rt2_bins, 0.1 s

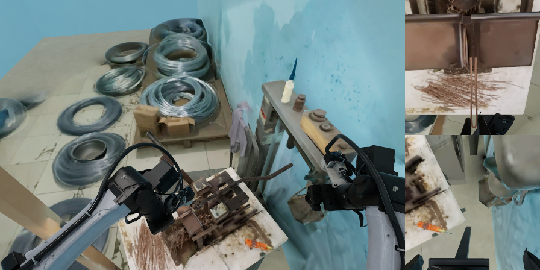R 199 -359 298, 46 1 -89, 0 -100 -1, 92. L 186 104 226, 5 -17 -98, -88 -47 3, 5. Camera -87 -15 865, 71 -1 -71, -5 -100 -3

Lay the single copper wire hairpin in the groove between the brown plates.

0 128 128 128 128 128 128 0 129 126 127 129 128 128 249
